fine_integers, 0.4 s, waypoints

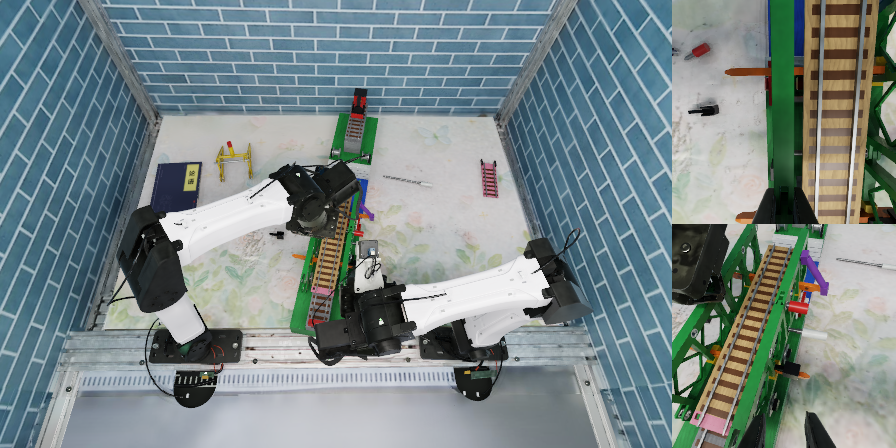R 101 -57 198, 79 9 -60, 7 -100 -4, 26. L 234 36 162, 31 -5 -95, -19 -98 -1, 12. Camera -171 13 890, 49 -3 -87, -1 -100 2
10069,-5710,19800,-27478,-726,-13649,2585,23370,3636,16209,30700,-2985,5009,1153

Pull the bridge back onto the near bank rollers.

12496,-8717,19620,-25777,-4568,-13289,0,23565,3600,16298,30696,-2975,5077,0
